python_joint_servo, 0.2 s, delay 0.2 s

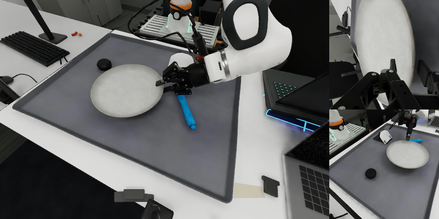R joints 17 43 21 -96 -69 94 50, 601 161 77, 26 -81 -52, -18 49 -85, 38. Camera 900 303 421, -51 -22 -83, -42 91 2
arm.servo_j([0.302, 0.748, 0.364, -1.682, -1.206, 1.644, 0.875])
arm.gripper.move(0.038)

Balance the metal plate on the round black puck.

arm.servo_j([0.287, 0.746, 0.351, -1.713, -1.243, 1.703, 0.892])
